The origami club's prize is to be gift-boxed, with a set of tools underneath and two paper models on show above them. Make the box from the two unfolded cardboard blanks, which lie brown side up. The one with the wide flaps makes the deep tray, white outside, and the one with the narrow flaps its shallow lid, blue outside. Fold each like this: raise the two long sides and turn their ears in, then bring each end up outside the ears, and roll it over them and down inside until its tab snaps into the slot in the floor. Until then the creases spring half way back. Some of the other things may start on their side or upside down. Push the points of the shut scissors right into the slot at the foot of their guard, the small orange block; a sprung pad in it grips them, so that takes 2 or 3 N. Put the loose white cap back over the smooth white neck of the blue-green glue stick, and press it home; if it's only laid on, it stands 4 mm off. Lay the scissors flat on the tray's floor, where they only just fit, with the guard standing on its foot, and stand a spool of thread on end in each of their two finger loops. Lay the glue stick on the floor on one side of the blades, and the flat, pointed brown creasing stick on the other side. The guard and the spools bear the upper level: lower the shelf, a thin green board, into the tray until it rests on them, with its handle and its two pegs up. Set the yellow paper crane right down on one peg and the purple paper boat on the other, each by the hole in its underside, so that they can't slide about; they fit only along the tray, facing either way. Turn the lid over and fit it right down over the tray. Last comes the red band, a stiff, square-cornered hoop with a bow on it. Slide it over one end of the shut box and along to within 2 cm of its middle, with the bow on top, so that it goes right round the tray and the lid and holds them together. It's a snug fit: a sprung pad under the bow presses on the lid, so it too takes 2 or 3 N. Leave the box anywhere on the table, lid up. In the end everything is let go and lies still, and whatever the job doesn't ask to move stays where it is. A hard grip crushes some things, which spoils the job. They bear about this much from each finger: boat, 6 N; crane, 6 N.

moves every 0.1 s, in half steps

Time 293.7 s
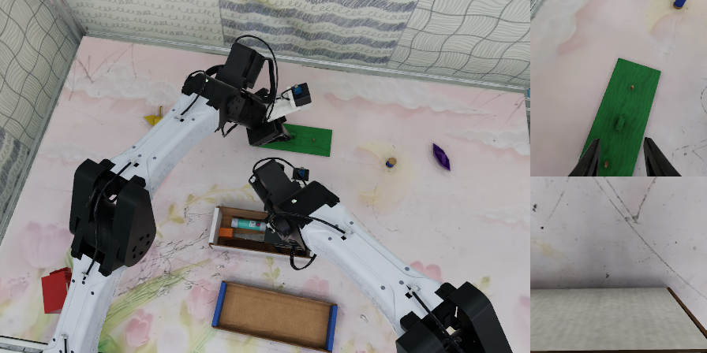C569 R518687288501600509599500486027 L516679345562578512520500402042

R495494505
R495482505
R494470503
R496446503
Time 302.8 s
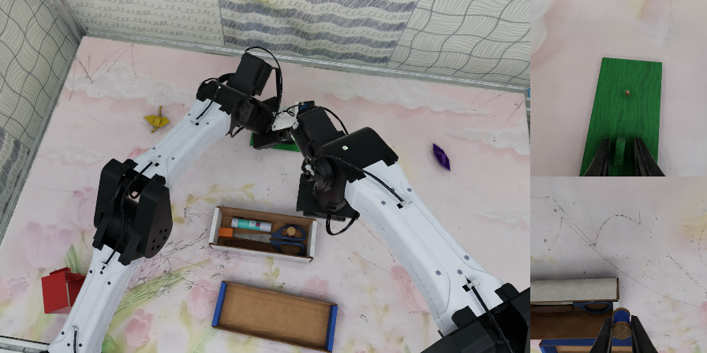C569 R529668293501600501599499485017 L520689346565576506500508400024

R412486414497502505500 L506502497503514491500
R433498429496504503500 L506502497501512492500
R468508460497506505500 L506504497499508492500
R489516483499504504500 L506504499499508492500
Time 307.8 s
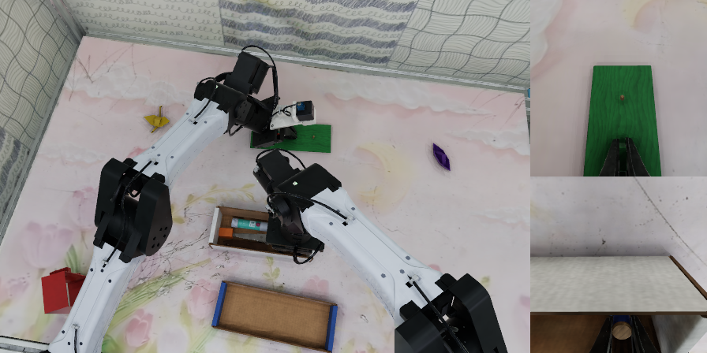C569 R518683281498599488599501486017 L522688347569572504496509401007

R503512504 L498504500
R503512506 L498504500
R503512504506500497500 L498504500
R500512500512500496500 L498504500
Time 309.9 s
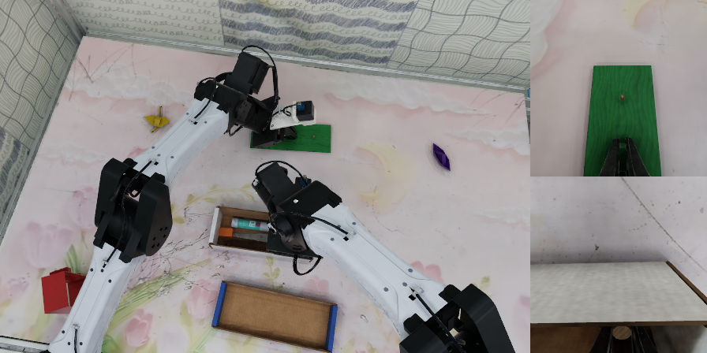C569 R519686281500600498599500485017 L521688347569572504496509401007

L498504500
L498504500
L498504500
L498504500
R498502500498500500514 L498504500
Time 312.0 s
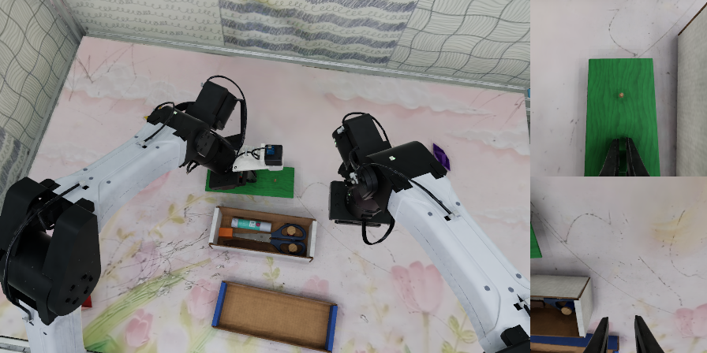C569 R543668293498600504600502492024 L499680317552585497494500400007

R625516592526458500500 L555406461517518477500
R625518592524458500500 L543424479513514478500
R623518593525456502500 L538430496510510474500
R621526593523456503500 L537428506512508472500
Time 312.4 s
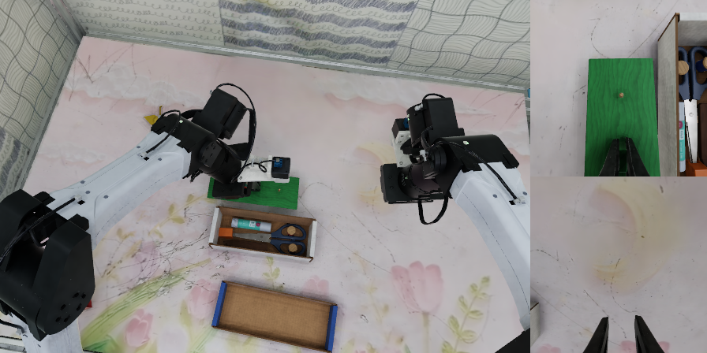C569 R570670307497599517600501507024 L501678311549587496490502401007

R620532597521456503500 L540426508512508470500
R618536597521456503500 L540426508512508470500
R618534597521456505500 L542422510512510470500
R602530586519460505500 L542428510512510470500
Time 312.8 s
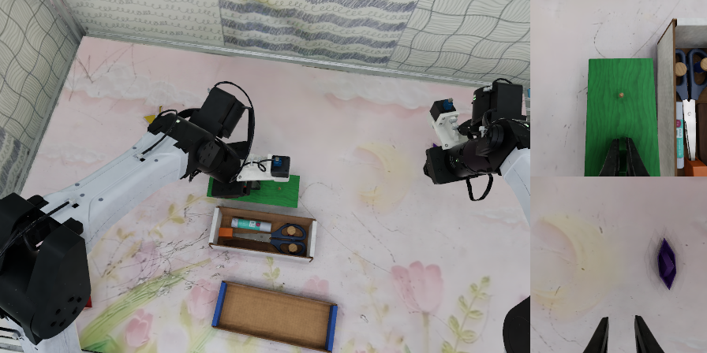C569 R592673321495597525598500521024 L501675312551586499490505401007

R586528576517462506500 L537442506508508472500
R555526554513468506500 L533462503503508479500
R534526539509472507500 L524478498500506484500
R511524521503478508500 L516490496497506490500
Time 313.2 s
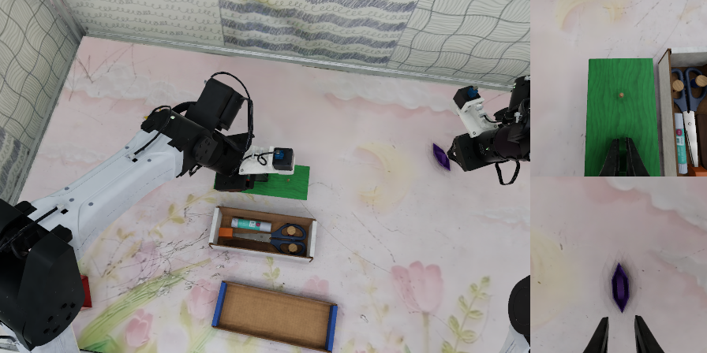C569 R604674329492594532595497532024 L505668313558581500488509401007

R498524512499484508500 L507500493497504494500
R493524505497490509500 L503504495
R490526501497492509500 L499506496
R492526501497494507500 L498508498
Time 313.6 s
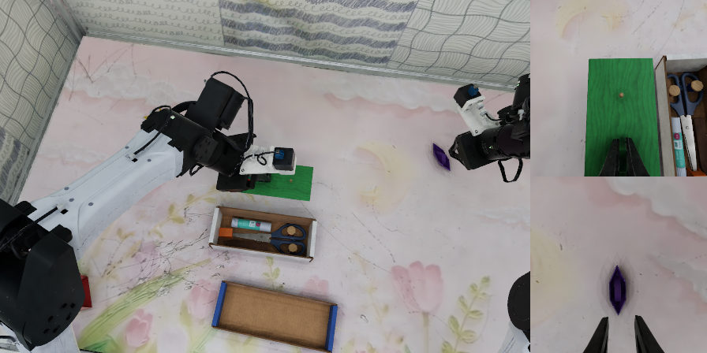C569 R604674330490594533593497536024 L506668313560580499486509401007

R492526503497496507500 L498508498
R494524503497496507500 L498508498
R496516503 L498508498
L498508498
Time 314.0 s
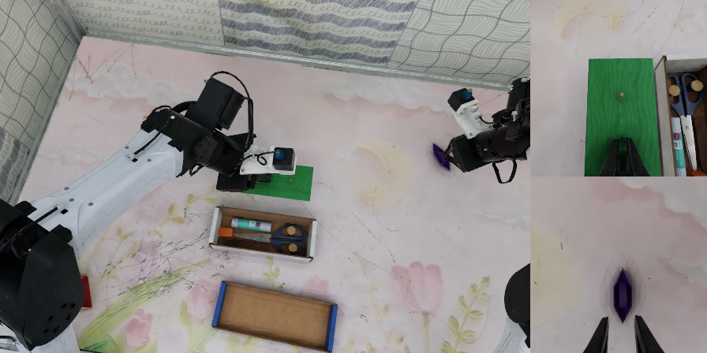C569 R603678330487594530593501538024 L506668313560580499486509401007

R502494502 L498508498
R502494502 L498506498
R502494500 L498506498
R502496500 L498506498
R502496500 L498506500
L498506498
L498506498
L498506500
L498506500
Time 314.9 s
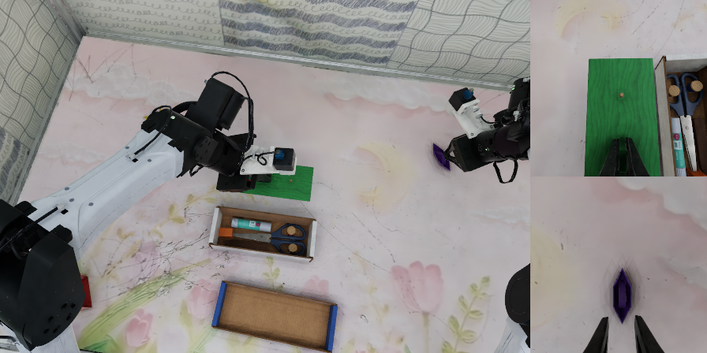C569 R603677330486594531593501538024 L506668313560580499486509401007

R500496502502500500516 L491510451
R500496502502502500516 L483512403498498502500
R500496502502502500508 L478504366
L487474373507496495500
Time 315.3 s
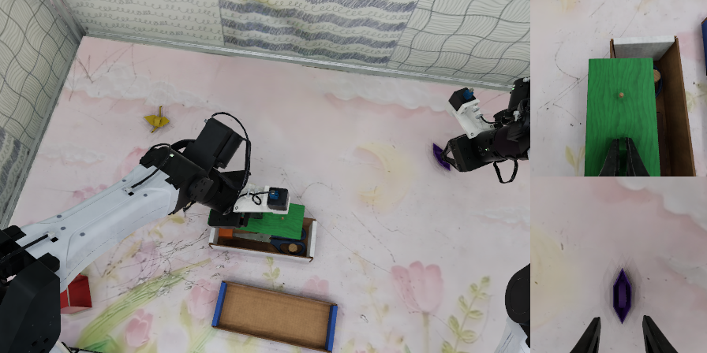C569 R603677330486594531593501538039 L502674293556583492483502401007

L501460437513492490500
L506466487511490490500
L509478521509490493500
L503486520506492497500
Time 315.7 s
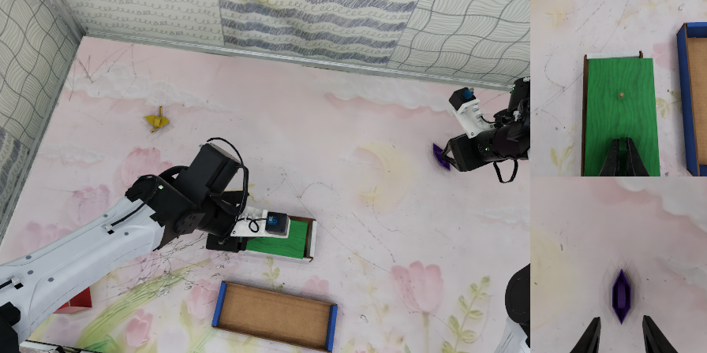C569 R603677330486594531593501538039 L503671287559581496484507401007

L500488514504494497500
L498488512504494497500
R500496498 L500488510
R500494498 L499490508
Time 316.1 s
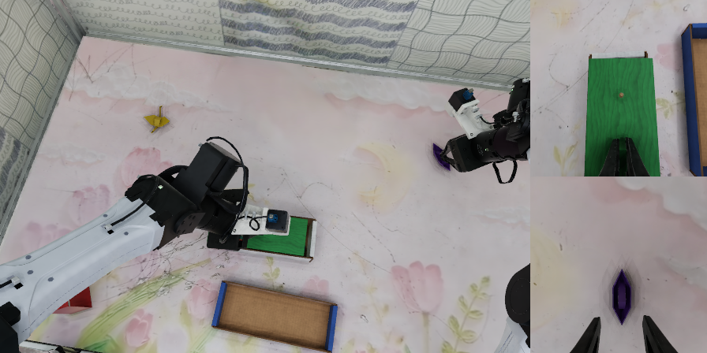C569 R603678330486594531593501537039 L503671288559581498486507401007

R500494500 L499490504
R500496502 L498492502
R500498500 L498496500
hold
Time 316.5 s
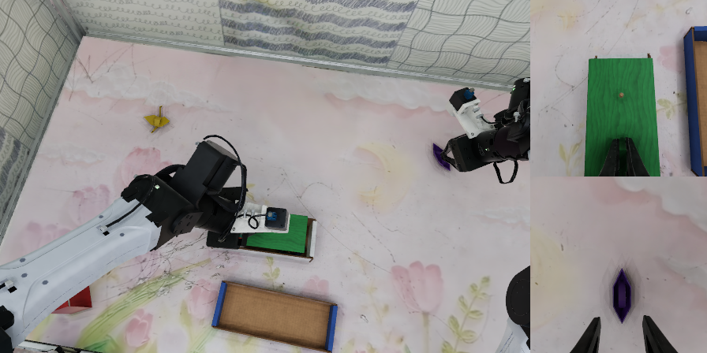C569 R603677330487594531593501537039 L503669288560580499487509401007

hold
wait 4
L506506499503502510500
L510512499509502519500
L514516500514500526500
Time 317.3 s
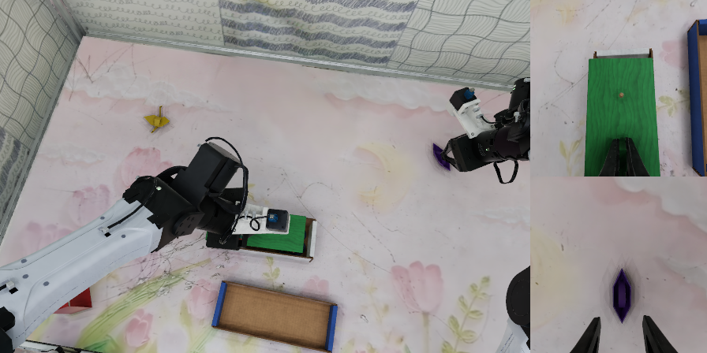C569 R603677330487594532593501537039 L502670289557582501487510401007

L518518501515500530500
L514522502510498523500
L507528503504498516500
L502530498500496512500
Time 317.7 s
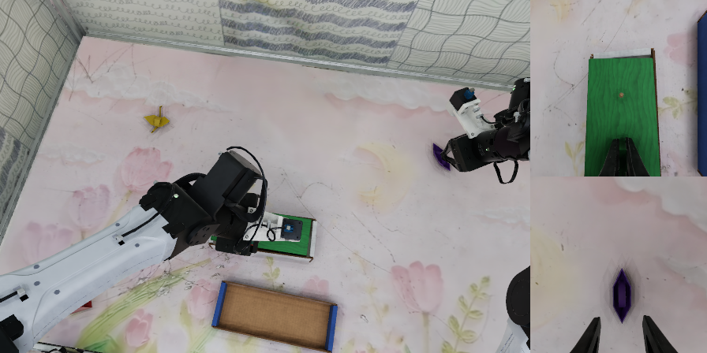C569 R603677330487594532593501537039 L505671288549587507485517403007

L503530495497498509500
L509532493491498507500
L511532494485498506500
L512532496481498507500
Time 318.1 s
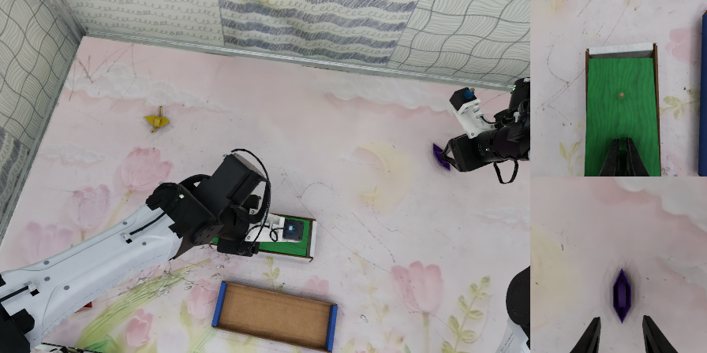C569 R603677330487594532593501537039 L505674288547588506486514402007

L516522498477498506500
L514518498479500497500
L511520492480500491500
L503528491482500489500
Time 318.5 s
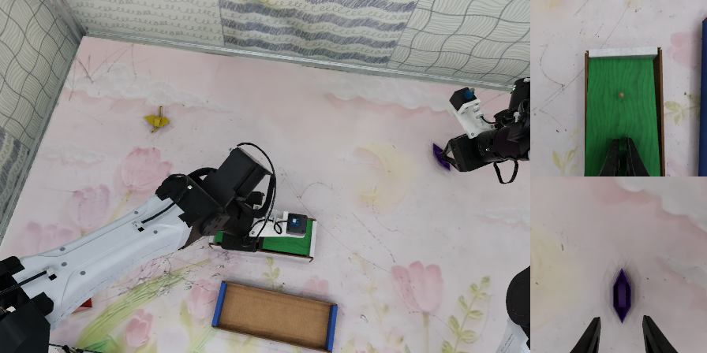C569 R603677330487594532593501537039 L506676289548588501487508401007

L503534491482502487500
L504538489484502488500
L507536491488504488500
L509532491490504489500
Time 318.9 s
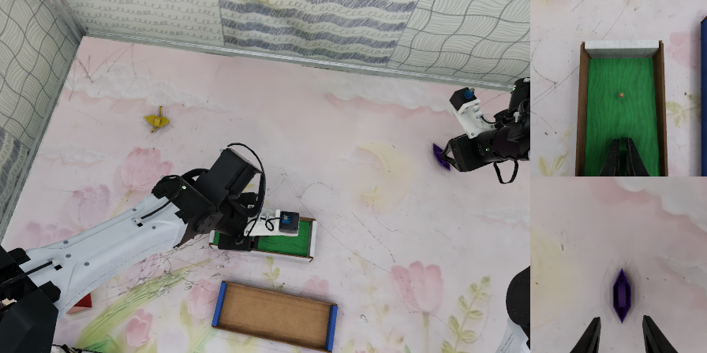C569 R603677330487594532593501537039 L505679288552585497488504401007

L509530493493504491500
L509530495493504491500
L507530493493504493500
L507526493493504495500
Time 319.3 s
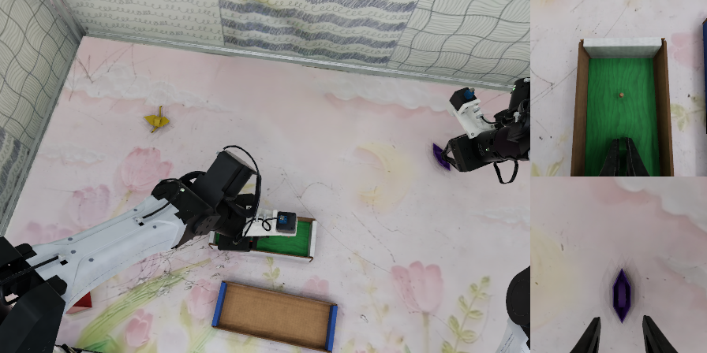C569 R603677330487594532593501537039 L506681288555583497489503401007

L507520493493504497500
L507518493493504497500
L505518491494504499500
L505518491494504499500
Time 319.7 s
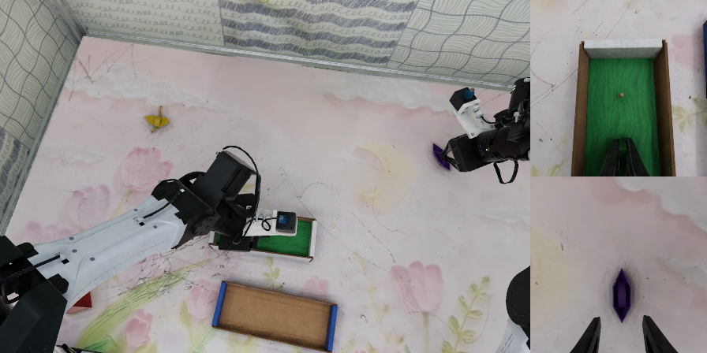C569 R603677330487594532593501537039 L506681288556582496489504401007

L503520491494504499500
L503516491494504499500
L503510493
L501504496
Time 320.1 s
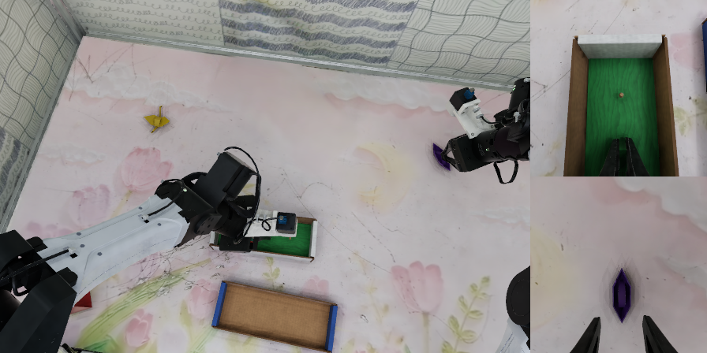C569 R603677330487594532593501537039 L506683288557582494488501401007

L501502496
hold
hold
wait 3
L498502500500500502516
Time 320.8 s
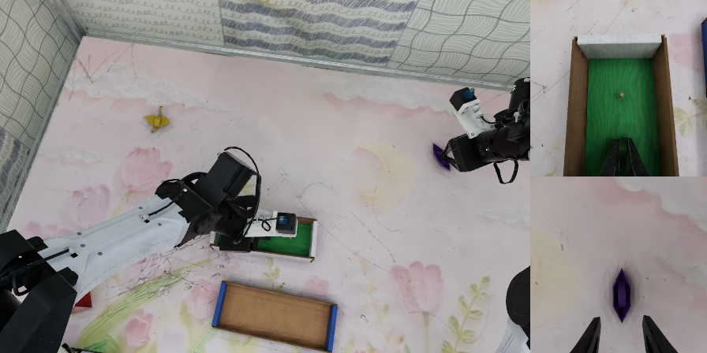C569 R603677330487594532593501537039 L506683288557582494487501401009

L498502498500500502516
L498502500500500502510
hold
L490490501
L482480503
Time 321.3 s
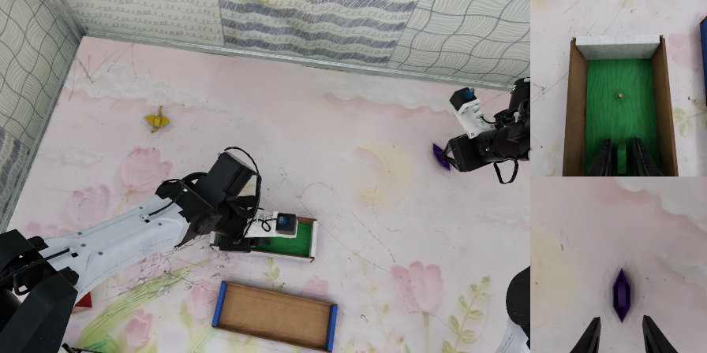C569 R603677330487594532593501537039 L507683288557582493486501401022

L480458501
L478434503
L484398504
L494368511506498497500
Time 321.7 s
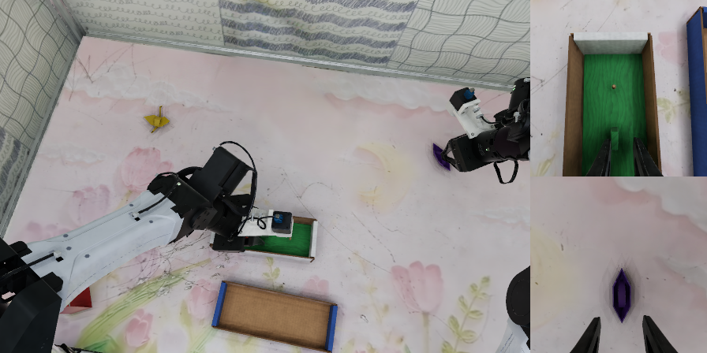C569 R603677330487594532593501537039 L504678287555583490486498401022

L468388543506476497500
L436426568500454502500
L401474594495432507500
L390494612493420509500
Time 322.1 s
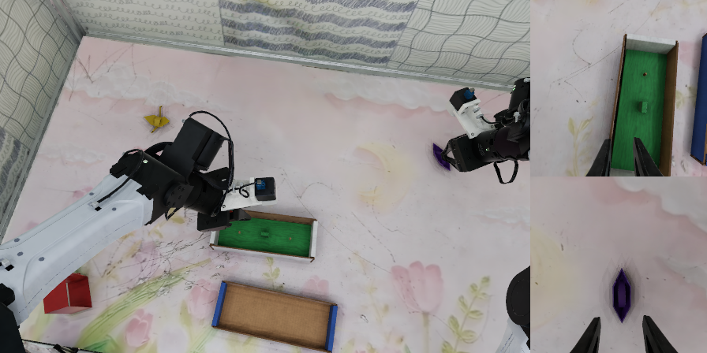C569 R603677330487594532593501537039 L494669298555583502507497400022

L389498620495416509500
L392500626497412509500
L392502632497412509500
L394504639499410508500
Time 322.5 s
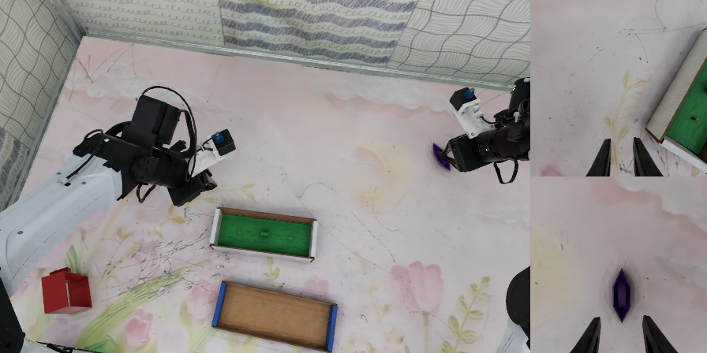C569 R603677330487594532593501537039 L476672314545587518548493412022

L392500644501410510500
L390498644501408510500
L388496642503408510500
L384496639501406510500
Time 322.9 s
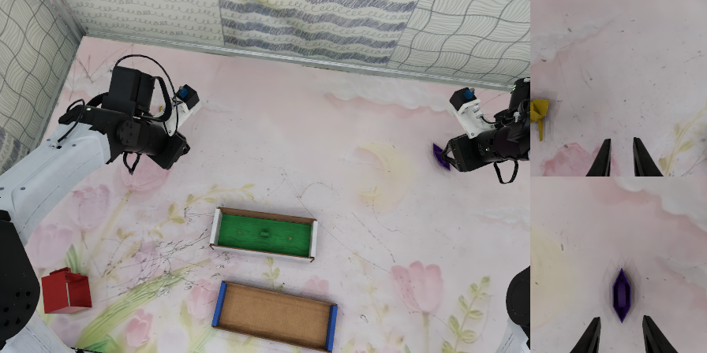C569 R603677330487594532593501537039 L459676335529590531580495440022

L393496619501414510500
L402494604501422510500
L424494572499438508500
L439492554499450506500
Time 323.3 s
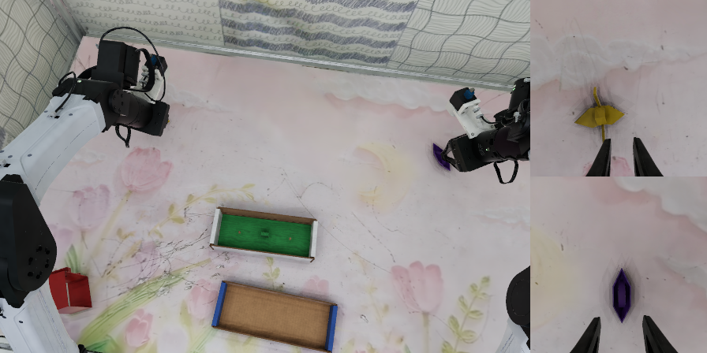C569 R603677330487594532593501537039 L447678350514592537595498470022

L458488533501466506500
L472486518503478504500
L483484511505486503500
L486484512505488503500
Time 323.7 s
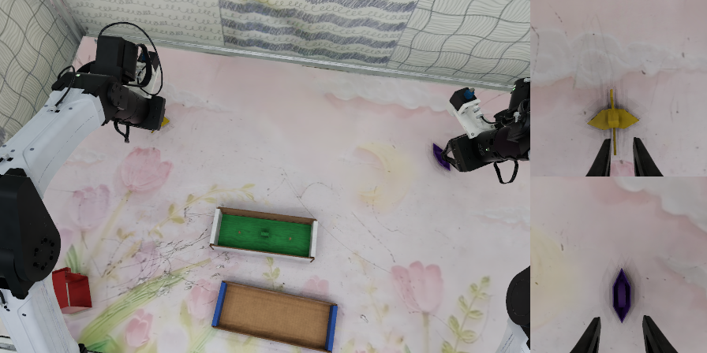C569 R603677330487594532593501537039 L444678351510592537597498478022

L488482512505490503500
L488482512507490503500
L490484512507494503500
L493488509504496501500
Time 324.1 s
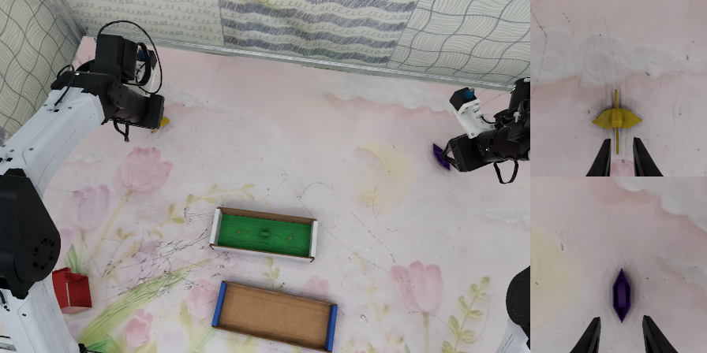C569 R603677330487594532593501537039 L443678352508592537598499481022

L495488509
L497488509
L499492504
L500496502
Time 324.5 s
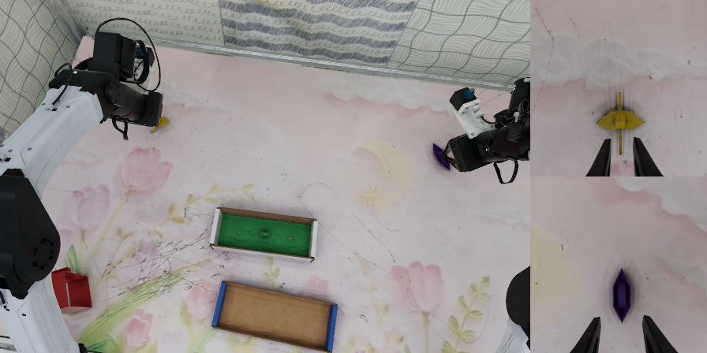C569 R603677330487594532593501537039 L442676353507592539598500482022

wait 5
R501520504 L501508506
R500540510 L501520508
R498554512 L500530512502498500500
R498562512498502500500 L500542514
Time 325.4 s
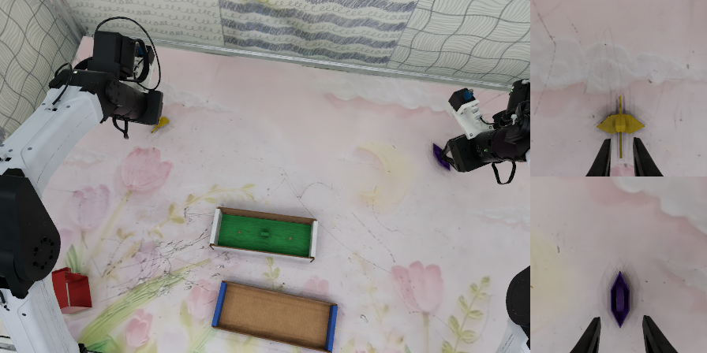C569 R604678331487593533593499537039 L443676354507591541598500482022

R501558508 L499544508
R501566506494504501500 L499546504
R499568504492502501500 L498544500
R497566505492502501500 L500542498
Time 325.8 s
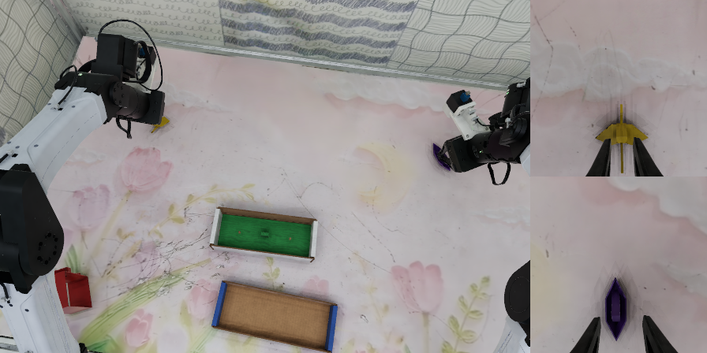C569 R604682332488593534593499536039 L443679356507591542598500482022

R496558501492502501500 L499546494
R496546501494502501500 L499548490494498501500
R496538499 L498550488492498501500
R495538497494500501500 L498554488492498501500
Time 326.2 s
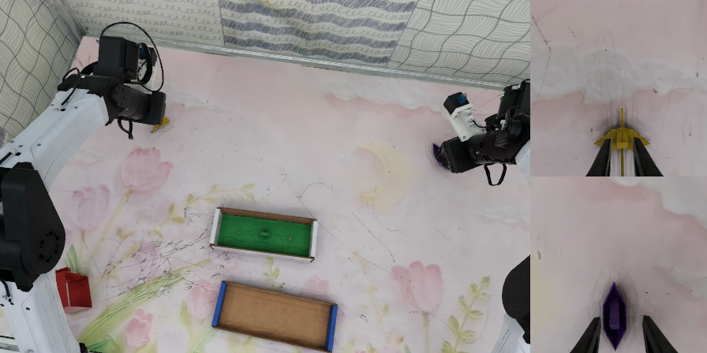C569 R604684333488593534593499536039 L443681357508590542598500482022

R495536497492500503500 L498554488492500501500
R495536497492500503500 L498554486492500501500
R495532497494500503500 L498546486492500501500
R496518499 L498540486494500501500
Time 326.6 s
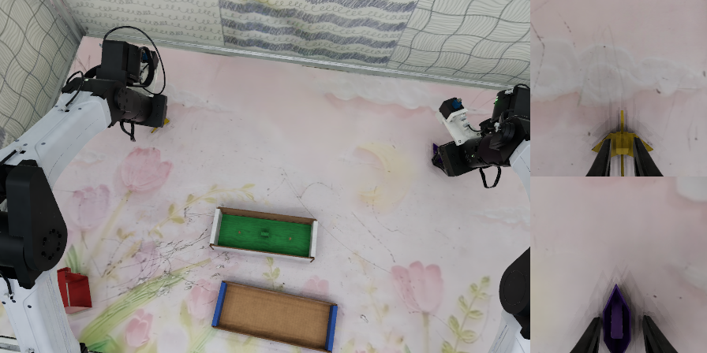C569 R604689332487594531593501536039 L443683357507590542598500482022

L498536486494500501500
R500498502 L498536486492500501500
L498532488492500501500
L498532488494500501500
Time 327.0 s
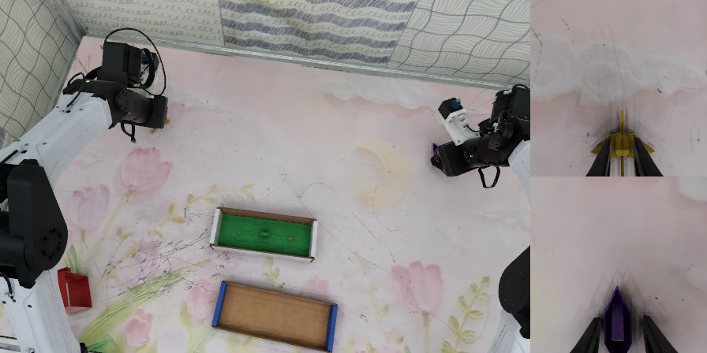C569 R604689332487594531593500536039 L443685357507591542598500482022

L498528488494500501500
L499520490
L499510496
L499508496
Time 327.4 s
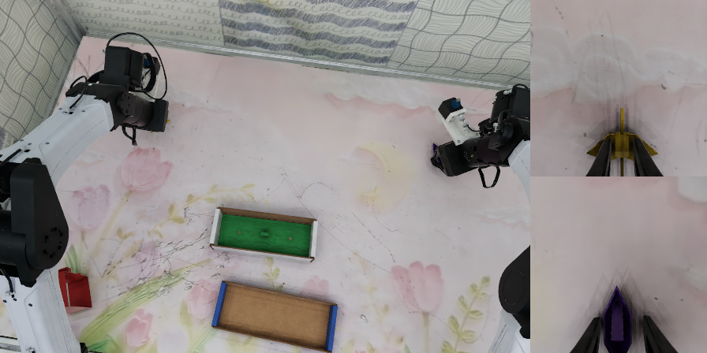C569 R604689332487594531593500536039 L443687356507591540598500482022

L499508496
L499508496
L499508496
L499508496
L499506496
L499506496
L499506496
L499506496
L499506496
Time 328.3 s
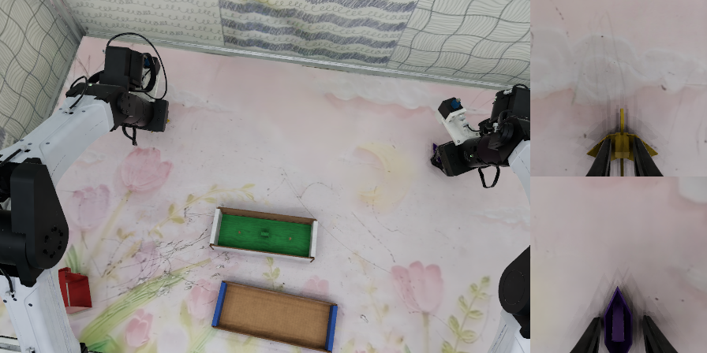C569 R603689332487594532593501536039 L443687356507591541598500482022

R500498500500500498483 L499506496498500500491
R500498500500500498483 L499506496498500500491
R500498500500500498491 L499504496498500500495
L499502494
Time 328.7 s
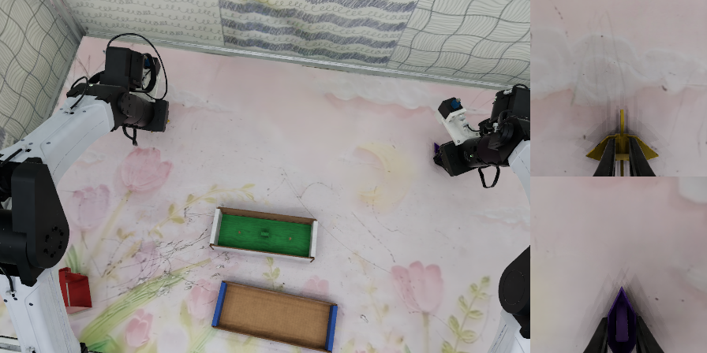C569 R603689332487594532593501536024 L443687356507591541598500482014

L499502494
L499502494
L499502494
L499502494
L499502496
L499502496
L499502496
L499502496
L499502496
L499502496
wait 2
R500466500500492500500 L501474492498516500500
R498432498500482500500 L502448488498532500500
R467408483500472500500 L510436446498554502500
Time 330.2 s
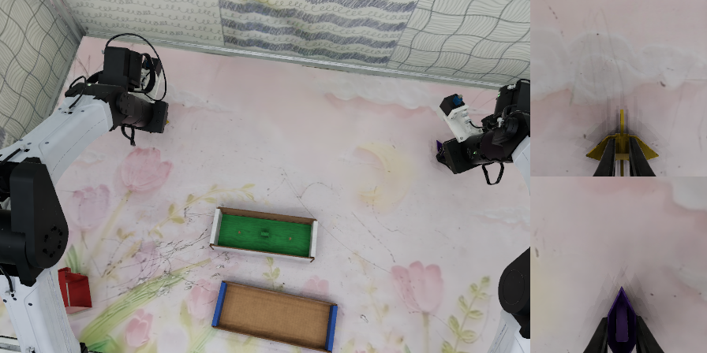C569 R604684333488594531592499539024 L442687354509592538597501476014

R438402463500464502500 L518424408500572502500
R390422430497460505500 L530420390506586499500
R358432416499460504500 L542412401513596494500
R343446413501454506500 L544410427521600491500
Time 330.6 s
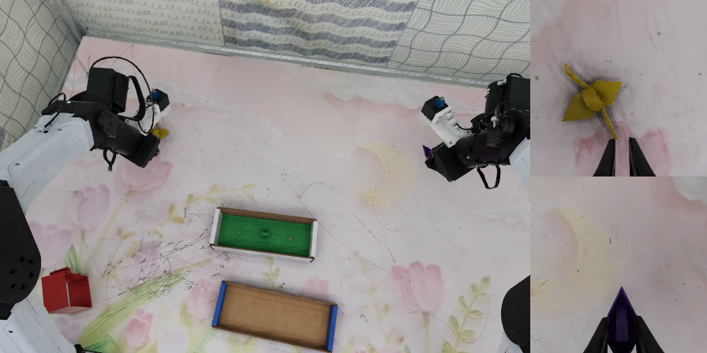C569 R588674322484595525584500555024 L443685332520596522581496442014

R344454420503452506500 L543410435523600488500
R352462429507448507500 L540414433523602488500
R354468429507444507500 L542418427521602489500
R351470427507442507500 L541422421520602487500
